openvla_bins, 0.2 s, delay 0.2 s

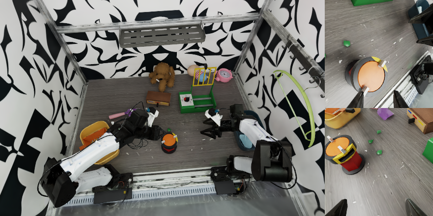R 224 104 903, -83 13 55, 35 -64 68, 70. L -10 121 828, 68 13 72, 73 1 -68, 34. Camera 940, -2 -56 -83

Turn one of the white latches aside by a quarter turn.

150 122 131 116 152 141 177 128 131 131 128 121 156 92
